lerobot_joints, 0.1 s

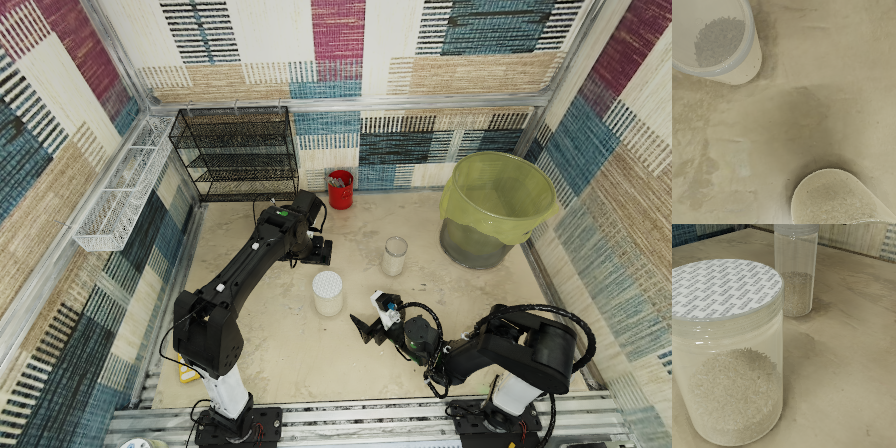R joints 56 96 15 70 15 2, 249 -16 96, 75 63 -20, 65 -76 1, 94. L joints -27 101 96 -66 -2 -16, 361 135 173, 28 -11 -95, -19 -98 5, 94. Camera -109 59 905, 62 0 -78, -3 -100 -2
{"right_j1.pos": 56.3, "right_j2.pos": 96.3, "right_j3.pos": 15.4, "right_j4.pos": 69.5, "right_j5.pos": 15.4, "right_j6.pos": 2.1, "right_grip.pos": 100, "left_j1.pos": -26.5, "left_j2.pos": 101.4, "left_j3.pos": 95.6, "left_j4.pos": -66.0, "left_j5.pos": -1.8, "left_j6.pos": -15.7, "left_grip.pos": 100}

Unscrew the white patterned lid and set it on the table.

{"right_j1.pos": 60.2, "right_j2.pos": 98.8, "right_j3.pos": 18.3, "right_j4.pos": 69.2, "right_j5.pos": 17.8, "right_j6.pos": 2.8, "right_grip.pos": 100, "left_j1.pos": -29.9, "left_j2.pos": 105.7, "left_j3.pos": 101.4, "left_j4.pos": -76.5, "left_j5.pos": -1.7, "left_j6.pos": -20.7, "left_grip.pos": 100}
